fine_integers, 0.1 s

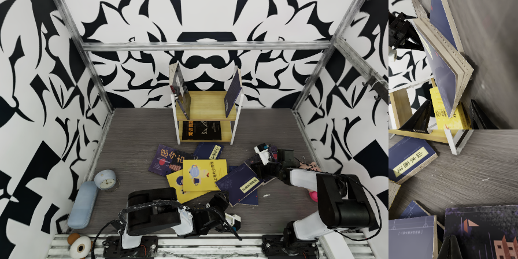R 330 -225 36, 53 50 -69, 48 -84 -24, 0. L 180 -66 35, 72 -56 -41, -25 35 -90, 47. Camera -120 67 891, 62 -1 -78, -1 -100 0
32992,-22459,3560,-24991,-5311,-9396,0,17969,-6641,3515,-8742,20910,-12724,4674

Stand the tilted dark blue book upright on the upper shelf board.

32742,-22267,3424,-24777,-5318,-9271,0,18265,-6004,2471,-8719,21021,-12476,4702
